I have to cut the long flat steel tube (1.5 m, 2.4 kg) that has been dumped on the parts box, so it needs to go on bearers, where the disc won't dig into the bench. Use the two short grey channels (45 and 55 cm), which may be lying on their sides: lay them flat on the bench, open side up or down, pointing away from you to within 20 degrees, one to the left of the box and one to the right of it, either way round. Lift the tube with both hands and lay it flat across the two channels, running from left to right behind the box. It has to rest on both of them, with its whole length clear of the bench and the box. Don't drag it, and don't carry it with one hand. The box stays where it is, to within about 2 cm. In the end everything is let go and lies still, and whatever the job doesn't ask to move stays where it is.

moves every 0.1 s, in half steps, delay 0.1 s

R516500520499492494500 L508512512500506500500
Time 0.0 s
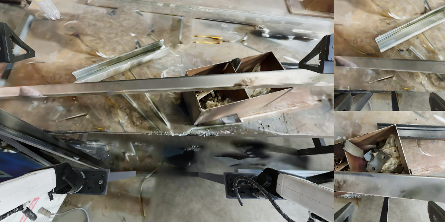C568 R588567307500590544600501500094 L410563310501586550600499501094

R531500541498484489500 L514522523500514500500
R553500570498472481500 L524542544500524500500
R566490591501462474500 L533552562502532500500
R570488598504454470500 L542558576504540499500
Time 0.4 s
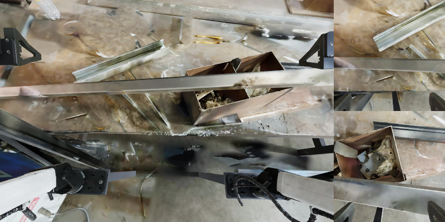C568 R594570316501592539600496508094 L412569313503588547600499494094

R570488598504450468500 L547556583506544499500
R571494596503448466500 L548552585511546498500
R571500594501448465500 L550552585511546498500
R570512589499448465500 L551554584511546498500
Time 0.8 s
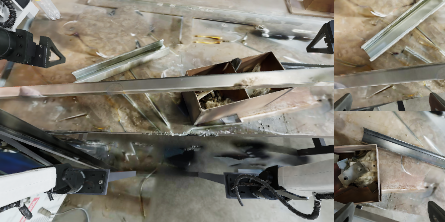C568 R605571332503592539594484530094 L418580323512589544597499476094

R569522583496448467500 L551554584511548496500
R568536571492448468500 L551556582509548496500
R567544564492448470500 L553556580509548496500
R562554549489448471500 L556556578507548495500
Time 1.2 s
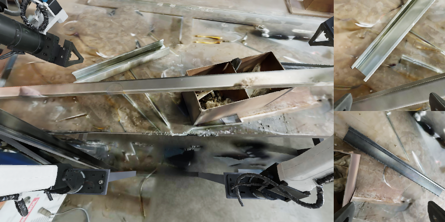C568 R615578345505592538581474552094 L423590335520589540590499457094

R561562543489448473500 L556552578509548496500
R560568534489446475500 L553546580511548494500
R562570537493446476500 L555536584513548494500
R561574531492444478500 L557532585516548493500
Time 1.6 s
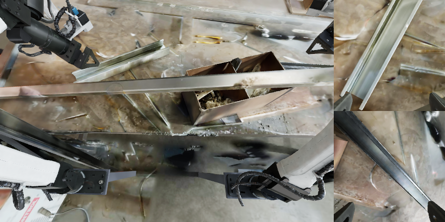C568 R623591349504595531564473572094 L429603344528590533580497440094

R558580526492444478500 L557536581514548493500
R555590521489444482500 L555540570512548492500
R553602519487444483500 L554540566509546494500
R552604516487446485500 L550536555507542493500
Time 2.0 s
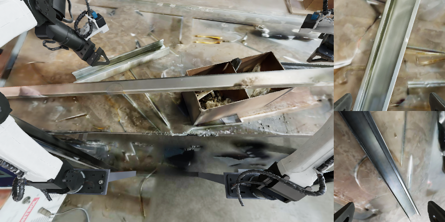C568 R632603352505596528542472587094 L435612355534590528566498425094

R547602511486448487500 L548532546507538493500
R539588508488454487500 L543526529506534491500
R533576507490458490500 L539524518504530491500
R525560505491468492500 L534516513502524490500
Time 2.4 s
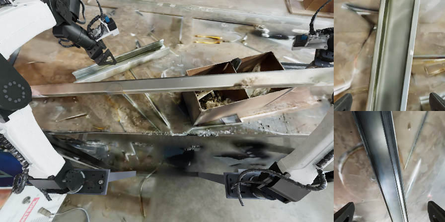C568 R638616353504597524520475595094 L439618361538589525555500416094

R522550502491474494500 L533512511502522492500
R516532501493484495500 L527504505502516492500
R514514503497490495500 L524500501500512492500
R511502504499494496500 L521498498498510491500
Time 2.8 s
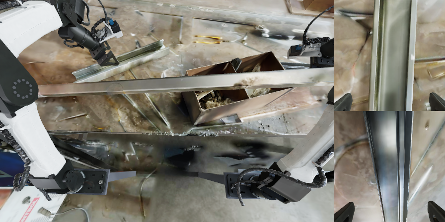C568 R639622353502598521511479597094 L441620362539589524550501413094

R509498504501496496500 L518498500498508491500
R510502502 L518498500498508491500
R508506500 L519500498498508491500
R506506499 L519502496496506491500
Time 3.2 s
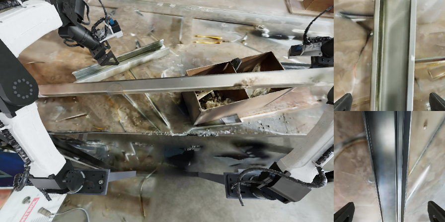C568 R639621354503597522510478597094 L441620362539589524549502413094

R507506497 L519502496496506491500
R507506497 L519502496496506491500
R507506497 L519502496496506491500
R507506497 L519502496496506491500
R507506497 L519502496496506491500
R507506497 L517500497498506491500
R507506497 L511498496497504493500
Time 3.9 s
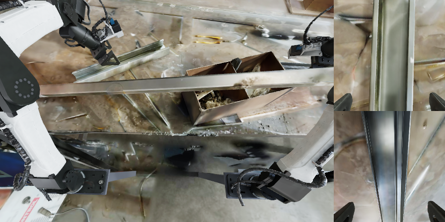C568 R640621354503597522510478597094 L442620363542588523548500412094

R507506497 L507498497
R505506497 L503498496
R504506499 L501500496
R502504498 L501500494
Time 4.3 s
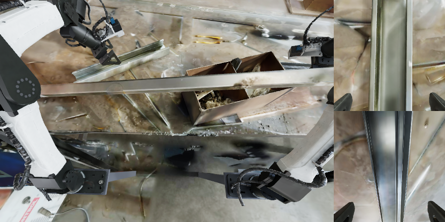C568 R640622354503598522509478597094 L443620363543587523547500412094

R502504498 L501502494
R502504498 L501502494
R502504498 L501502494
R502504498 L501502494
R502504498 L501502494
R502504498 L501502494
R502504498 L501502494
R502504498 L501502496
L501502496
L499500496
hold
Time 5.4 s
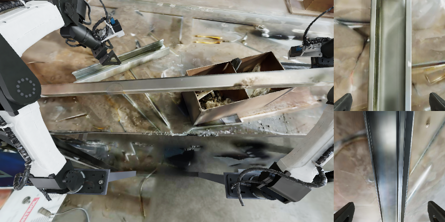C568 R640622354504598521509478597094 L443620363544587522547499412094

hold
hold
hold
hold
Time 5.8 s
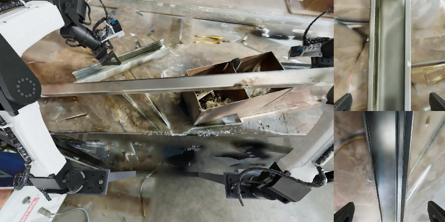C568 R640622354504598522509478597094 L443620363544587522547499412094

hold
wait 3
R500522508 L505526505502502500500
R499540514502500500500 L511548508
R499548514 L513558509502504500500
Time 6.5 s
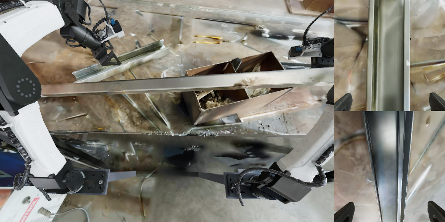C568 R641623354504597522509478597094 L443620362544587522547499412094

R497556514 L515572507
R496556511 L515570509
R496554509 L512560513
R495548507 L510550512
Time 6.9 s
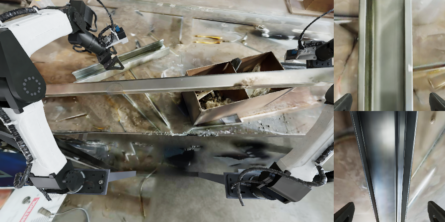C568 R642629356504597523509477597094 L445629362544588519545497411094

R493536505 L506538511
R491534502 L507536507
R491534502 L507536507
R492536500 L507540505
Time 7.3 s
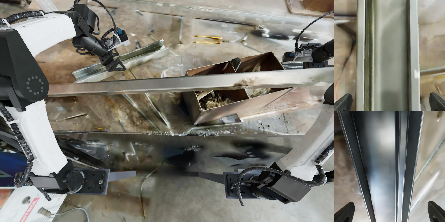C568 R642632357505597523509477597094 L446631364544587521545498411094

R492536500 L507544504
R490538500 L507544504
R488536498 L506540501
R488532498 L504532503
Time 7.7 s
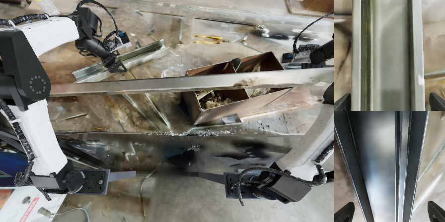C568 R642634357505597523509476597094 L447634364544587520544498410094

R488526498 L502528500
R488522498 L502524502
R488522498 L502524500
R488522498 L502524500
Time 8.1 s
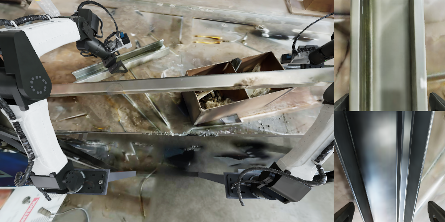C568 R642634357505597523509476597094 L447634364544587521544499410094

R488522498 L502524500
R488522498 L502524500
R488522498 L502524500
R488520498 L502524500
R488520498 L502522500
R488520498 L500514500
R488520498 L500508502
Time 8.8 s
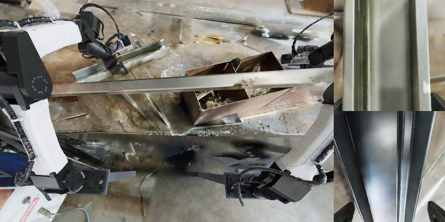C568 R642635357505597523509476597094 L447636364544587521544499410094

R488520498 L500506500
R488520498 L500506500
R488518498 L498506500
R488518498 L498506500
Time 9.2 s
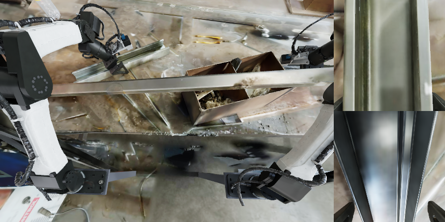C568 R642635357505597523509476597094 L447637364544587521544499410094

R488518498 L498506500
R488518498 L498506500
R488518498 L500506500
R488518498 L498506500
R490518498 L498506498
R490518498 L498506498
R490518498 L499506496
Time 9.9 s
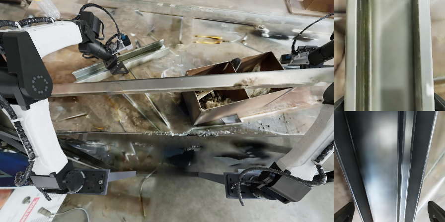C568 R642635357505597523509476597094 L447637365545587522544500410094

R488518498 L499506496
R490518498500500502460 L499506496496498501460
R488518498500500502460 L499506496496498501460
R489512502502500502460 L499506494496498501460
R489510502500500502460 L499506494496500501460
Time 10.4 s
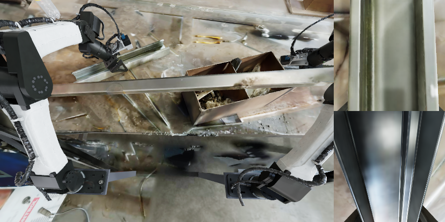C568 R642636357505597523509477597061 L447637365544587522544500410072

R489510502499500504460 L500506492496500501460
R489510502499500504460 L500506492496500501460
R491498504502502502490 L499492494
R491486506504504503490 L501478496
R492472511505506503490 L502462500
R491458513506510501490 L501444506
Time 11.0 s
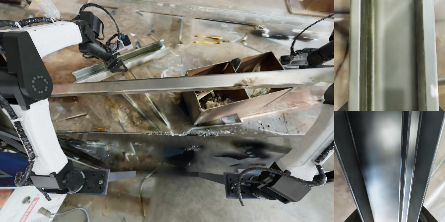C568 R642636357505597523509477597061 L447637365544587522544500410072

R493448515508512502490 L503432507
R494436519510514502490 L502422509
R496430522512514500490 L502414509
R496422520514514501490 L504408513506500499490
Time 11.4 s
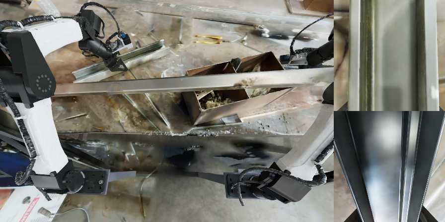C568 R642636357506597522511477597061 L447636365544588517545496411072

R496424518514512501490 L503412515508500500490
R497424516514510501490 L505418517513500498490
R498424518514508501490 L506420520515500497490
R500424520516508499490 L506422522515500497490
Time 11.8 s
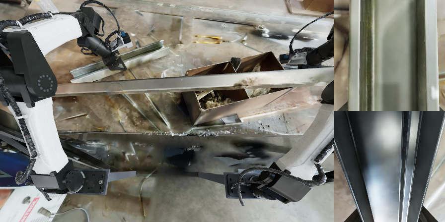C568 R641636357506598521512479597061 L447635364543589515545494411072

R500424520516508499490 L506422522515500497490
R500424520516506499490 L506422522515500497490
R500424520516506499490 L506422522515500497490
R500424520516506499490 L506422522515500497490
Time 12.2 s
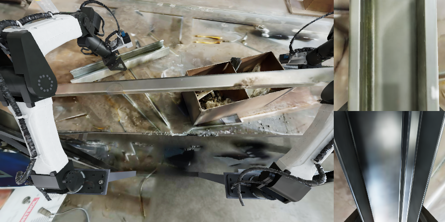C568 R641636357506598521512479597061 L446634364542589515545494411072

R500424520516506499490 L506426522515500495490
R500424520516508499490 L508434522515500495490
R500426522516506499490 L509440524518500493490
R503432525519502498490 L510444522518500493490
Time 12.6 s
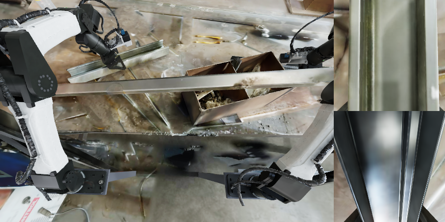C568 R641635355504598519516481597061 L446632363541590513545493411072

R505436527519498496490 L510444522518500493490
R506438530520498494490 L510444522518500493490
R506438530520498494490 L510444522518500493490
R506438530520498494490 L510444522518502493490
R506438530520498494490 L510444522518502491490
R506438530520498494490 L510446522518502493490
R507440528520498494490 L510446522518502493490
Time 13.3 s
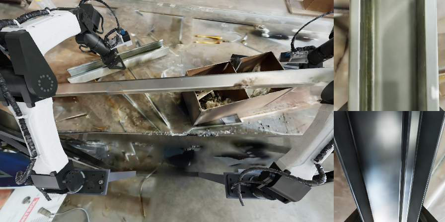C568 R641634356504598519517480596061 L446632363541590513545493411072

R506444524518496493490 L510446522518502493490
R504452519514498493490 L510446522518502493490
R507454518514498493490 L510444522518502493490
R507454518514498493490 L510446520518502493490
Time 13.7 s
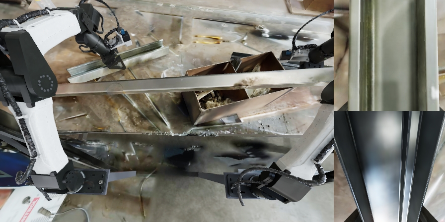C568 R640633357503598521517479596061 L446632364541590514545493411072

R509454516514498493490 L509452518516502493490
R509454516514498493490 L509454516514502493490
R509454516514498493490 L509456516514502493490
R509454516514498493490 L509456514514502493490
R509454516514498493490 L509458514514502493490
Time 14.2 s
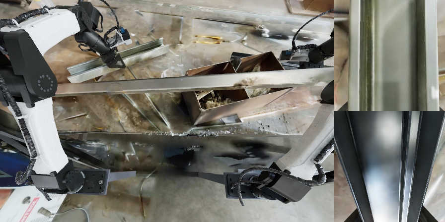C568 R640633357503598521517479596061 L446631364541590515545494411072

R507454516514498493490 L509458514514502493490
R507456516512498492490 L509458514514502493490
R507462514511498494490 L509458514514502493490
R506474511507498495490 L509458514514502493490
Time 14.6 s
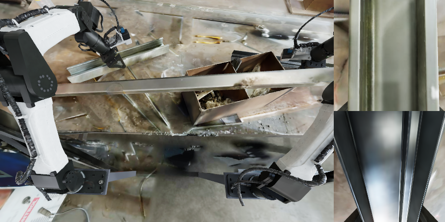C568 R641630358505597524517476596061 L446630364541590515545494411072

R506480509507498495490 L510460512512502492490
R506482509507498495490 L508470512509502494490
R504484509505498495490 L504484509507500495490
R504484509505498495490 L502498509
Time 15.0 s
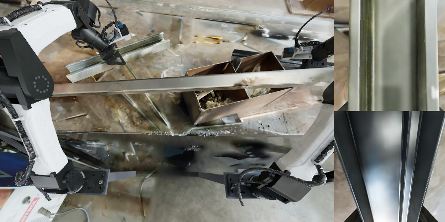C568 R641629358505597524517476596061 L447625365543588518545497411072

R506484509505498495490 L500502508
R506484509505498495490 L500502508
R506484509505498495490 L500502508
R504484509505498495490 L500504508
R504484509505498495490 L500502508
R504484509505498495490 L500502508
R504484509505498495490 L500504508
R507484507505498495490 L500502508
R507484507505498497490 L500502508
R505484507505498497490 L500502508
R505486505 L500502508
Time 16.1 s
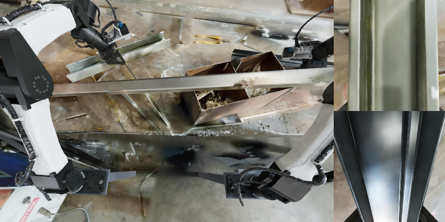C568 R641628359505597525517474595061 L447625365543588519545497411072

R504490503 L500504508
R504492503 L501504506
R504492503 L501504506
R504492503 L500504502
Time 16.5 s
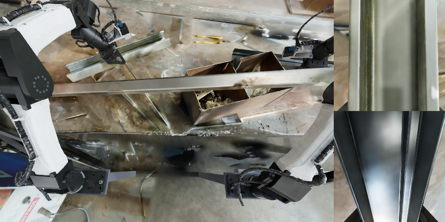C568 R641628359505597525517474595061 L447625366543588520545498411072

R504492503 L500504502
R504492503 L500504502
R504492503 L500504502
R504492503 L500504502
